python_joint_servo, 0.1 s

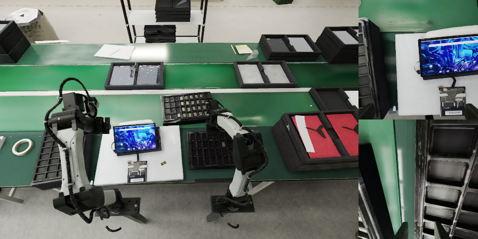R joints 12 105 76 -46 3 99, 385 -207 76, 25 0 -97, -97 -4 -25, 28. L joints 14 78 98 -84 5 12, 275 332 306, 45 1 -89, 0 -100 -1, 94. Camera -146 -5 990, 55 -2 -83, -3 -100 1
right.servo_j([0.211, 1.834, 1.321, -0.806, 0.051, 1.735])
right.gripper.move(0.028)
left.servo_j([0.237, 1.355, 1.705, -1.464, 0.090, 0.217])
left.gripper.move(0.094)

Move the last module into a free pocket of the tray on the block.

right.servo_j([0.105, 1.701, 1.236, -0.879, -0.008, 1.643])
